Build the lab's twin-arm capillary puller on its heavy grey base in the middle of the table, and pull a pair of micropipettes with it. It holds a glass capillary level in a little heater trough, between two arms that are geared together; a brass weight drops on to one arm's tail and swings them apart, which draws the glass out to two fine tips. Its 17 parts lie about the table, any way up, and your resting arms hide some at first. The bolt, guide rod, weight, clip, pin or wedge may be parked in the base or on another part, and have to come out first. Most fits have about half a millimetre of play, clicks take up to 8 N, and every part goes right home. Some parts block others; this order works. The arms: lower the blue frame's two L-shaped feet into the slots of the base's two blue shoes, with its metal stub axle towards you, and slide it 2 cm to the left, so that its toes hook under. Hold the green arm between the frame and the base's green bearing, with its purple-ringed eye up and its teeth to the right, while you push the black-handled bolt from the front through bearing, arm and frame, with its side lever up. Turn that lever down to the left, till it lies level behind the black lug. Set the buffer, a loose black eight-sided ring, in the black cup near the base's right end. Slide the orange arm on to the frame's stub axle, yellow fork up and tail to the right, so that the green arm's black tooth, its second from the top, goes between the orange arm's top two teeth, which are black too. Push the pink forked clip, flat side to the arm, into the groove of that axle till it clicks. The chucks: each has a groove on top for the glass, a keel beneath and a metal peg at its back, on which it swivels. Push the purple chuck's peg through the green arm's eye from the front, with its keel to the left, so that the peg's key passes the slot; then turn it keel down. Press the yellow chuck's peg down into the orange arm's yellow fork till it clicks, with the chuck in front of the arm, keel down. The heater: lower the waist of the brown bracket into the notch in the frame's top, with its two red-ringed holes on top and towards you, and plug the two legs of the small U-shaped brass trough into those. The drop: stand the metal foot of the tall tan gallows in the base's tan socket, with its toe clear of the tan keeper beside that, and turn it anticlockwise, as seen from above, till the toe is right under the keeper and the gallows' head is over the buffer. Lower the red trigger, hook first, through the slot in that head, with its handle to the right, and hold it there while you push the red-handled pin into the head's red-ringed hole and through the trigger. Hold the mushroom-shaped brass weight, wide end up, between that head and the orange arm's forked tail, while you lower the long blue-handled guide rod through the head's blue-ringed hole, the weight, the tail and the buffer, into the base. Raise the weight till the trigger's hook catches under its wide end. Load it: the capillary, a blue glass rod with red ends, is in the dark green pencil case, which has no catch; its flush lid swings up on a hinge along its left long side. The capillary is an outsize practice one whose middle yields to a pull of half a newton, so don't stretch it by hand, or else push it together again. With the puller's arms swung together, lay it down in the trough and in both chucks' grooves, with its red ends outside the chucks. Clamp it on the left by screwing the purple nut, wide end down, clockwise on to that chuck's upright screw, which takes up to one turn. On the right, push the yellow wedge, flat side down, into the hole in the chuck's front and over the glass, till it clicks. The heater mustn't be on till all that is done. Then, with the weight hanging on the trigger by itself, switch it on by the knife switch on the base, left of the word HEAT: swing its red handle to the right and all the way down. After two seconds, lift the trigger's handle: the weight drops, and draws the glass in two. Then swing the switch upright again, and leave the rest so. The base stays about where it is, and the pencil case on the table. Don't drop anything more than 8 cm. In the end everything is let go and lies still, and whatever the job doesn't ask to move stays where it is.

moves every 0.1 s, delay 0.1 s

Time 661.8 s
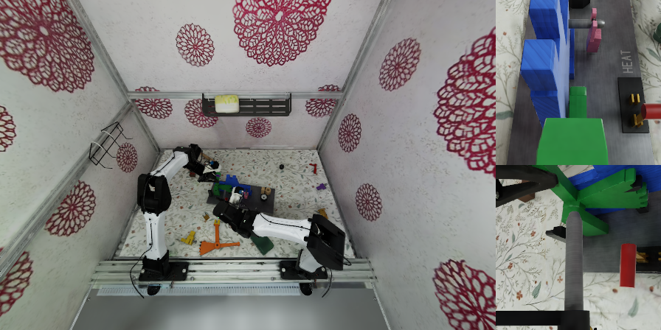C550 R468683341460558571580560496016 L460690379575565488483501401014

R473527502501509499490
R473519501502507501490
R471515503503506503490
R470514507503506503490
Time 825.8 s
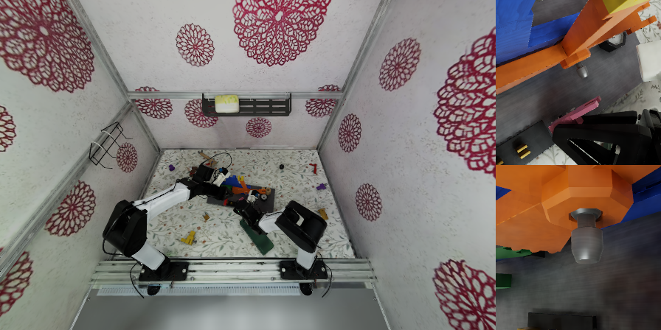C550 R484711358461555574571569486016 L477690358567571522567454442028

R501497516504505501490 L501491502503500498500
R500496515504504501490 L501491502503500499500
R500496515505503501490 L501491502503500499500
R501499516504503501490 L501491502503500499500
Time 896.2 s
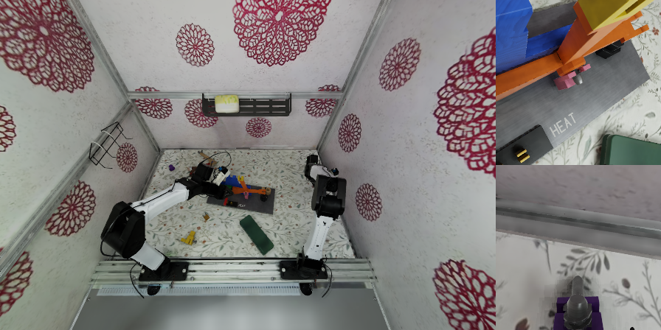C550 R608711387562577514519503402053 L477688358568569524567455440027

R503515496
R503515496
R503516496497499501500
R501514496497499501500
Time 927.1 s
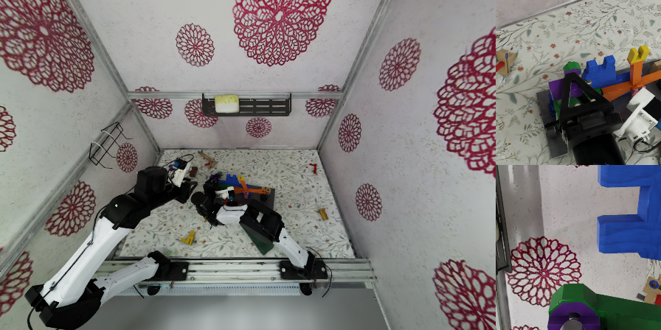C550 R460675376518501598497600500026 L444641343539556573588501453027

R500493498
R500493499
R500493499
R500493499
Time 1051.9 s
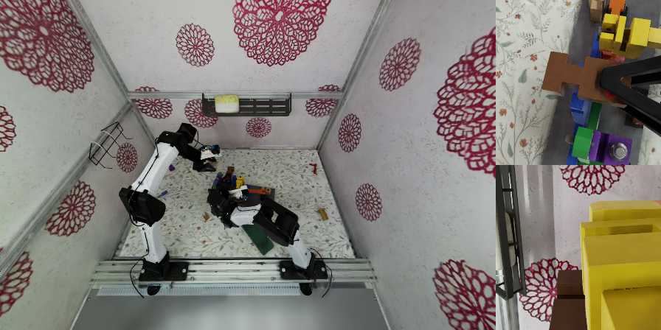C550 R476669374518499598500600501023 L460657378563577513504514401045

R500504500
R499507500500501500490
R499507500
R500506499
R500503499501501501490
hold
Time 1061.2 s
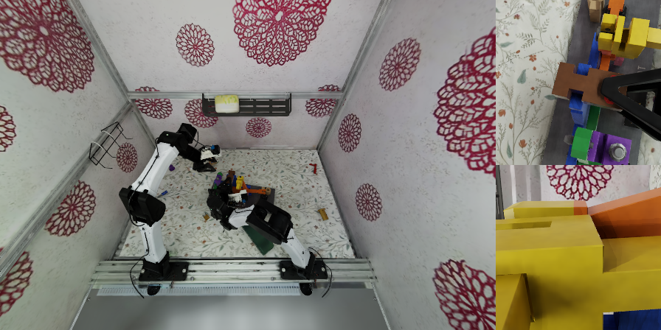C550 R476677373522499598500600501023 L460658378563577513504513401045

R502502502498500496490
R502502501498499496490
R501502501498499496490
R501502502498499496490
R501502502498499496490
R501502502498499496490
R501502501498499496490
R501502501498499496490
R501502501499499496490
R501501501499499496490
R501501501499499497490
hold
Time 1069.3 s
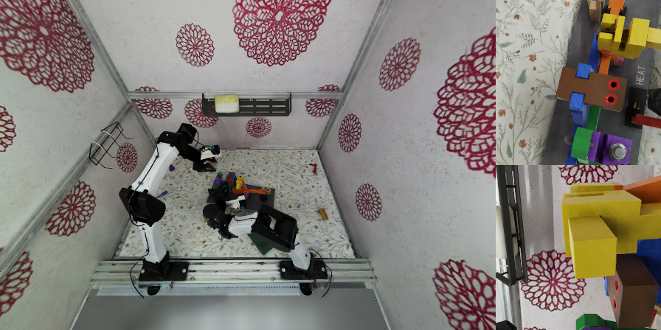C550 R474671362518499598500600501033 L460658378563577513504513401045

R515459498
R516454498
R515456498
R515452498
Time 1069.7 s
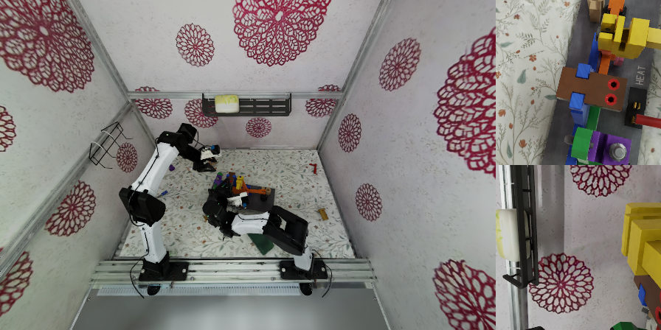C550 R477659360519499598502600500033 L460658378563577513504513401045

R516450497
R518448496
R521446495
R522446493
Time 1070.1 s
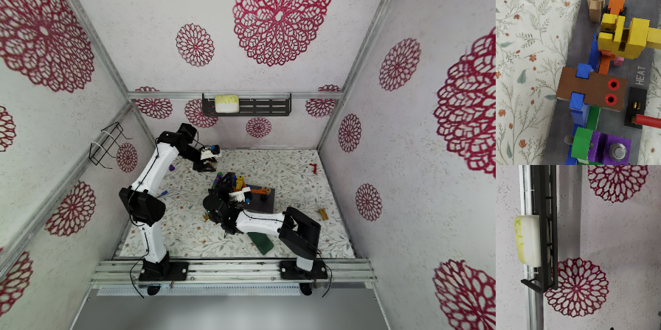C550 R480648359519499598502600501033 L460658378563577513504513401045

R523448493
R519460495
R523464492
R528465490
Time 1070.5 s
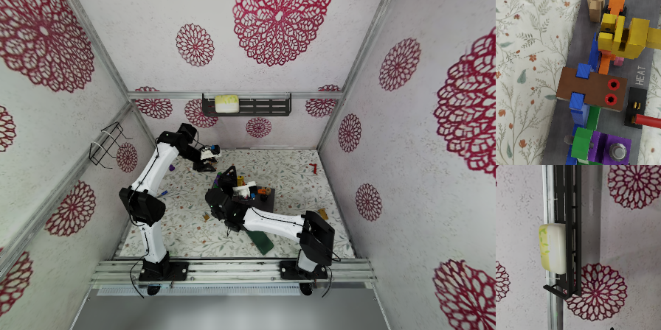C550 R485635357519499598501600501033 L460658378563577513504513401045

R533461487
R527466489
R531483488 L499503491501501504500
R534500487 L497505481501503507500
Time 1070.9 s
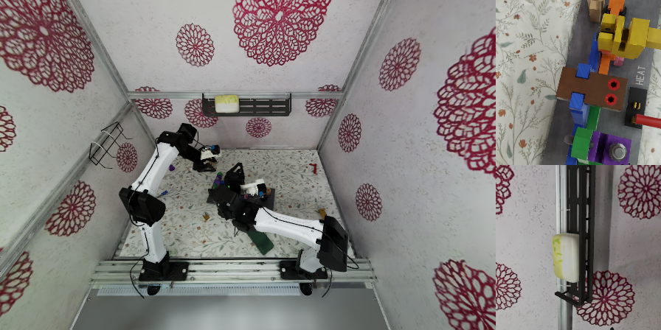C550 R493626354519499598500600501033 L460658377563577512504513401045

R539511485 L496506474502505509500
R535520487 L495503469505507511500
R529526491 L494504465506508512500
R523533494501501503500 L492508464506509514500
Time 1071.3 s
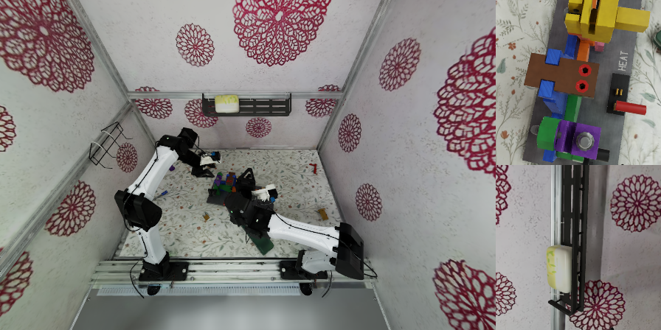C550 R502632350519500598504600500033 L459661370557582509499512401045

R517523497502501503500 L493506476505506511500
R515520498502501505500 L493509479505507512500
R515521499503501507500 L492512478505507513500
R516529499503501506500 L491516472505509515500
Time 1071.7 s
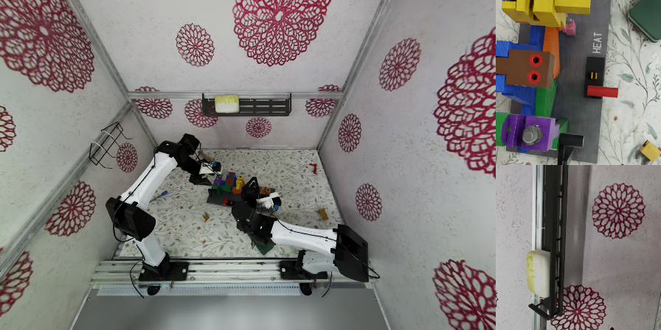C550 R507645349520500598506600499033 L457664360549587507490514401045

R512521499503501505500 L493509478505507512500
R509521500503500505500 L492509480506508512507
R507524502503500505500 L491513480506509513507
R508532502502500504500 L489517476505509515500
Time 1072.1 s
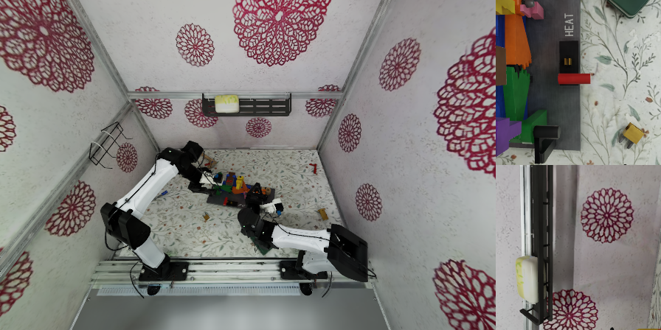C550 R510655348521499598504600500033 L456668352539592506480514403050

R508530503501500503500 L489520474506511517500
R506524503502500505500 L488523474508513519500
R504511502503500505500 L486527476508515521500
R502504501502500505500 L485529480509516522500
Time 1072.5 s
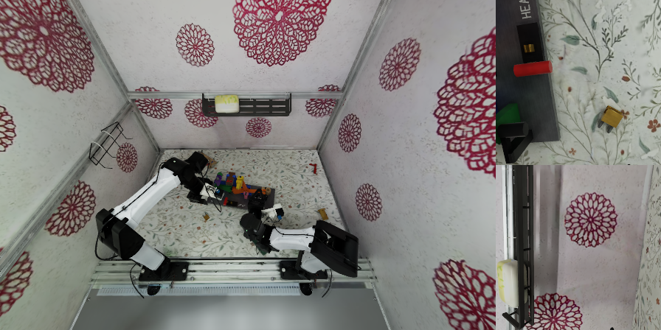C550 R513666349521500598506600499033 L454675342526597504466513407052

R502496501502499505500 L485530487509516522500
R502494501502500504500 L485530491510516522500
R502494501502500503500 L486529497510516521500
R503495501501500503500 L488526501510515519500
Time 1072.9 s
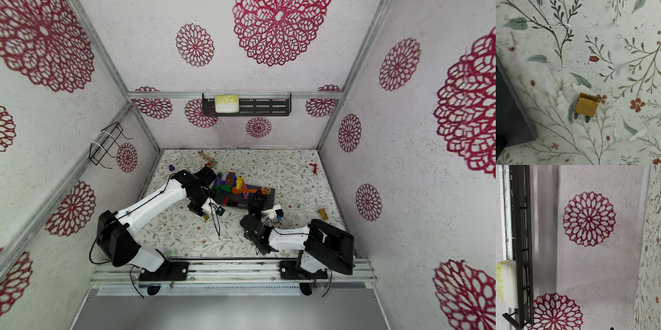C550 R513667349521499598503600500033 L451686335506600506448509415052

R503496501 L490519504509512515500
R503497501 L491516506508510513500
R503497500 L493514507506508512500
R502496500 L493514506505508511500
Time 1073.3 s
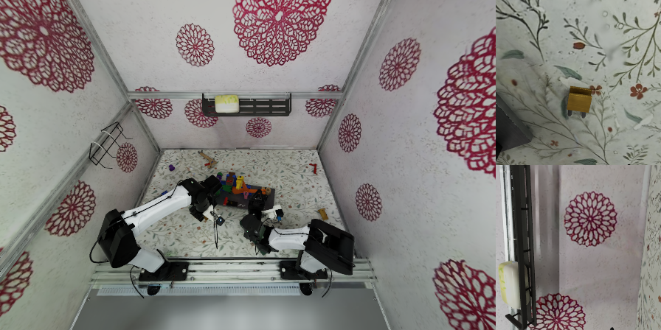C550 R513667349521499598502600500033 L450693335495599513438507422052

R502496500 L494514505503507510500
R503496500 L494513503502506509500
R502496500 L494512503502505509500
R502496500 L495512503502505509500
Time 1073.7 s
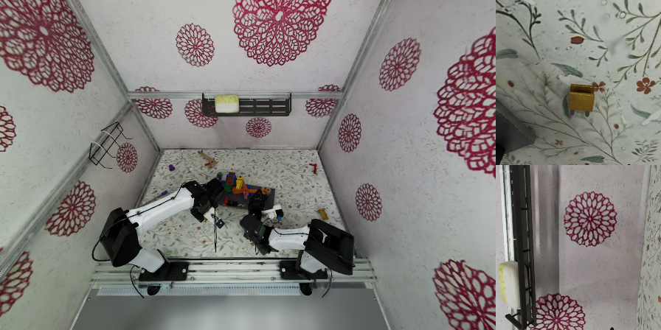C550 R513667349521499598502600500033 L449696336490598516433505426052

R503496500 L494513502502506509500
R502496500 L494512502501505509500
R502496500 L495508501501503507500
R503496500 L496505501501502506500
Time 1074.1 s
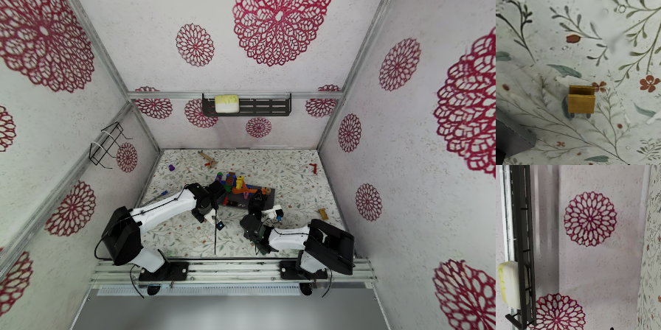C550 R513667349521499598502600500033 L449699336487598518430504429052

R503496500 L496504500500502505500
R502496500 L495504500500502505500
R502496500 L495504499500501505500
R502496500 L495504499500501505500
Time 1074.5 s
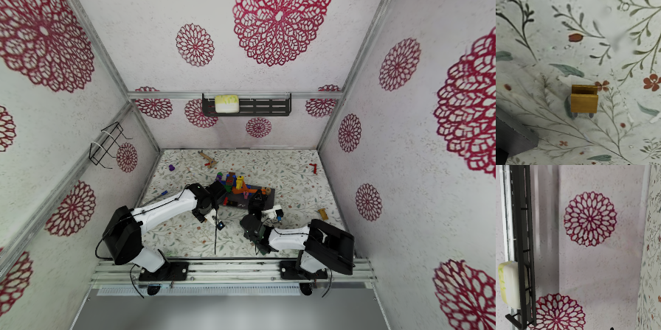C550 R513667349521499598502600500033 L449699337487597519429504429052

R503496500 L495504499500501505500
R503496500 L495504499499501505500
R502496501 L494504498499501505500
R502497501 L494504498499501505500
R502497501 L495504498499501505500
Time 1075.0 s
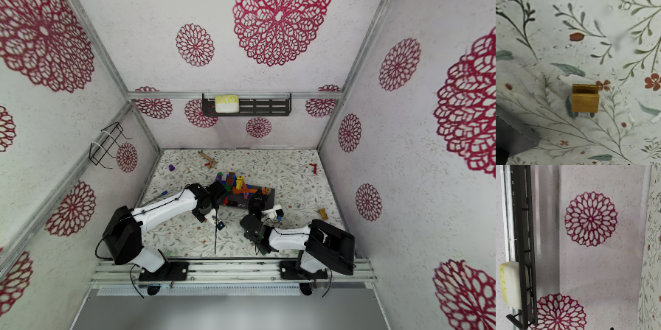C550 R513667349521499598502600500033 L449699337487597519429504429052

R502497501 L495504498499501505500
R502497500 L495504498499501505500
R502497500 L495504498499501505500
R502497500 L495504498499501505500
R502497500 L495504498499501505500
R502497500 L495502498500501504500
R502497501 L496501498
L497500498
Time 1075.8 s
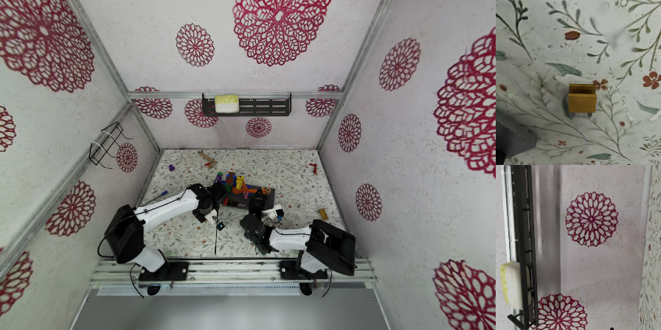C550 R513666349521499598501600501033 L448700337484597519429502430052

L497500498
L498500498
L498500498
L498500498
L497500498
L497500498
L495513500498500500500
L493525503
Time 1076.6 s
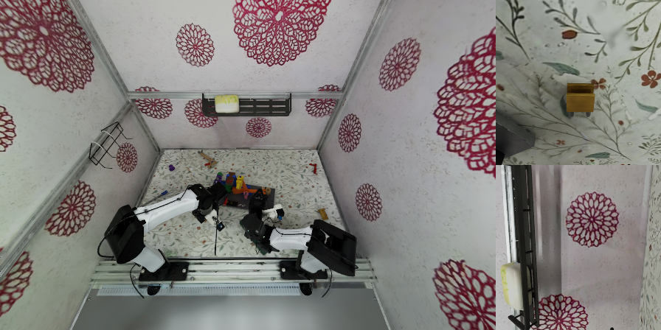C550 R513666349521499598501600500033 L448700337483597519428501430052

L493534505
L496534509
L501522511501500497500
L503517512502500496500
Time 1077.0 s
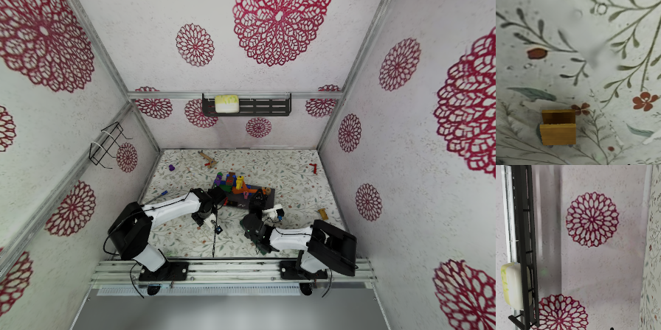C550 R513666349521499598501600501033 L444711336480597516428496431052

L503515512502500496500
L500515508
L500515506
L501512506
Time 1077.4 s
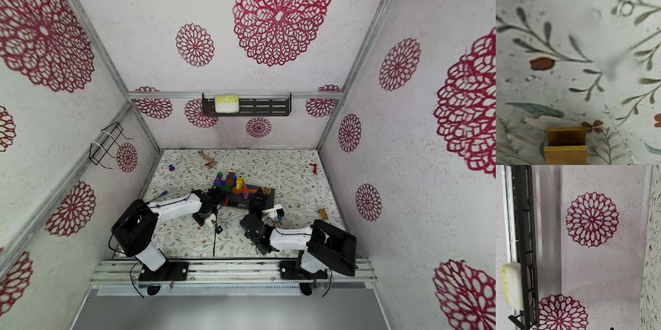C550 R513666349521499598501600501033 L444715338481597517428498431052

L501511506
L501509505
L501509504
L501509504
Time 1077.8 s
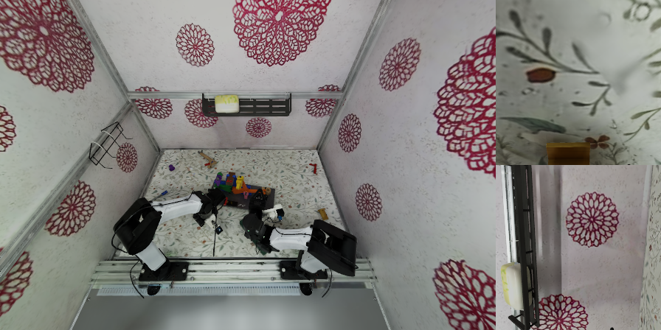C550 R513666349521499598501600501033 L444718339482597517428499431052

L500509504
L500507504
L500504503
L501502502
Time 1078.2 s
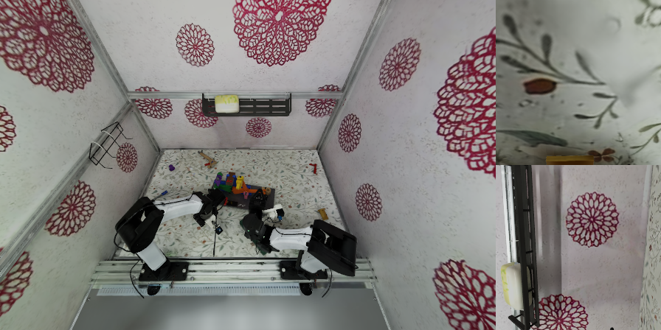C550 R513666349521499598501600501033 L444720339482597518428499431052

L500502501
L500502501
L500502501
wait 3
L501501500499500499460
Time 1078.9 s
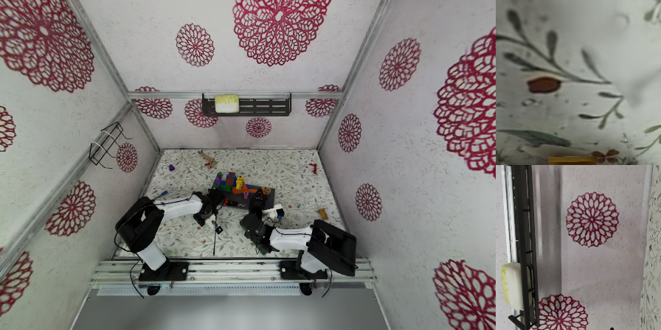C550 R513666349521499598501600501033 L444720340483597518428500431052

L501501500499500500460
L501500500500500500467
L500500499500500500478
L500500500500500500478
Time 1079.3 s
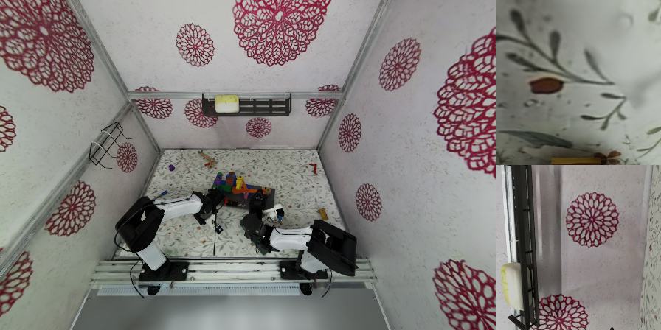C550 R513666349521499598501600501033 L444720340483597518428500431024

L500500500500500500478
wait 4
R498497502501496497500 L500488499
R497494503501491495500 L500476499
R495490506502485492500 L502465501501497497490
R492485508502481491500 L506456505503494493490
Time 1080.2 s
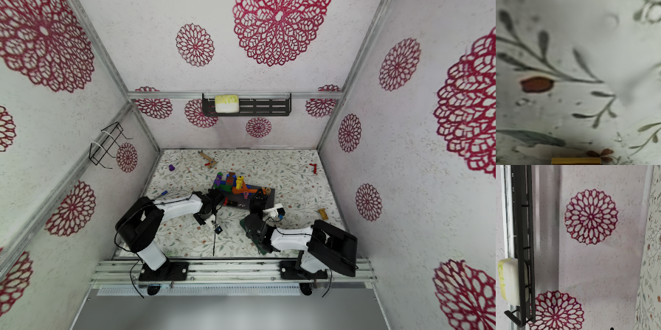C550 R514666350516499599506600500033 L443718339482597516428498431024

R488483509502477489500 L510450509505489487490
R484484509502474487500 L511449510506485483490
R481489509502473484500 L512449509506482481490
R479494508501472483500 L514449509506481479490
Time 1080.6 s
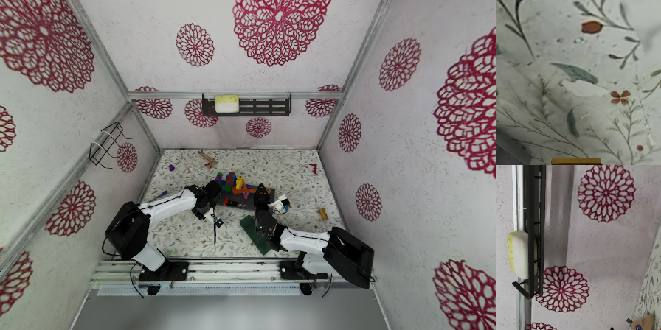C550 R514660353500496600511599504033 L446707343491598519435509425024

R477497508500471482500 L516450510506480478490
R477497506500470482500 L517451510506480478490
R477497505501470482500 L517451511507480477490
R476497504501469483500 L517451511507479477490
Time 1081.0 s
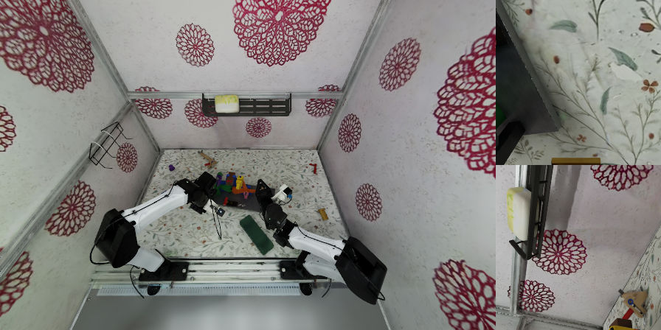C550 R513658358474498597526596509033 L450693346507597525455525415024

R475495504501469484500 L517451512508479476490
R474490503502469485500 L518451514508479475490
R474486502503468486500 L519452515509479475490
R475486501504468487500 L520451517510479474490
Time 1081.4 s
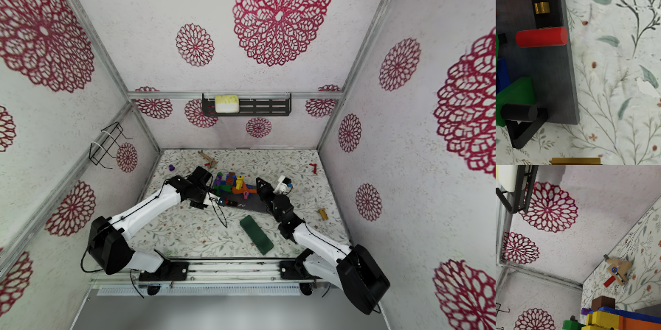C550 R510659361455505589537592513033 L452685348517594530474534409024

R476489502504468487500 L521450518511479474490
R476493501503469486500 L521449519512479473490
R477494501503469486500 L520449521513479473490
R479493500504469487500 L521449522513479473490
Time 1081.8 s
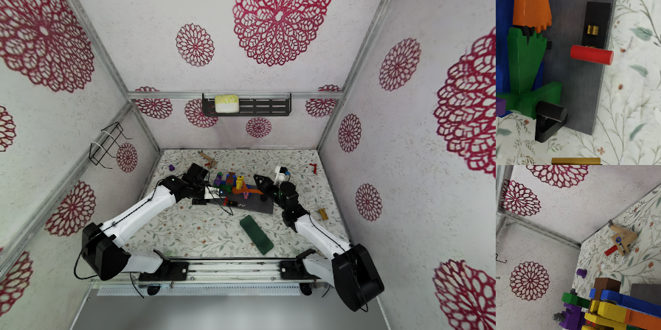C550 R507658364435512575543587523033 L455678351527588539499541409024

R481494501504469487500 L521450521513479472490
R483496500504470487500 L521451521513479472490
R484498500504470487500 L520452520514479472490
R485499500504470487500 L519454519514479473490
